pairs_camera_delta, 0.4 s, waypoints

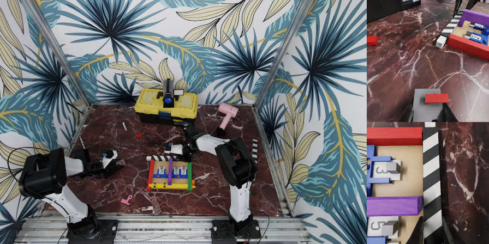R -36 193 953, -56 49 67, 1 -80 60, 22. L -327 221 928, 78 -4 63, 49 66 -57, 30. Camera 898, 2 -62 -79

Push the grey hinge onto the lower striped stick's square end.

R: position x=+0 y=+0 z=+0 rotation rx=+0.0 ry=-0.1 rz=+0.0 grip=-12 | L: position x=+0 y=-8 z=+5 rotation rx=+4.3 ry=+2.7 rz=-1.3 grip=-11
